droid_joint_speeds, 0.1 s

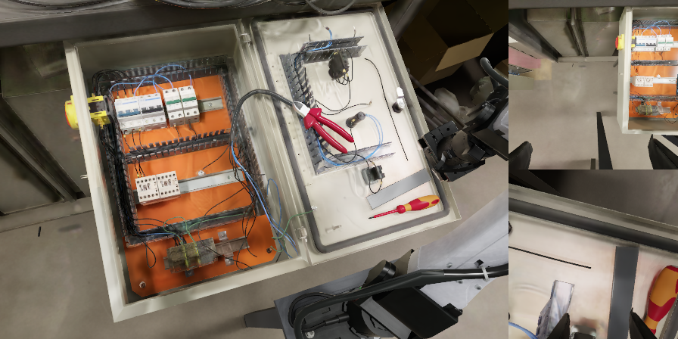R joints -56 120 53 -4 -2 24, 224 -542 -72, 22 -25 -94, -96 -22 -17, 45. L joints 12 78 99 -84 6 12, 278 275 318, 47 1 -88, -2 -100 -2, 92. Camera 56 1 549, 34 -25 -91, -30 -94 15

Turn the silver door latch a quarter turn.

[0.07, 0.18, 0.46, -0.38, -0.12, -0.58, 0.50, 0.00, 0.00, 0.00, 0.00, 0.00, 0.00, 0.00]
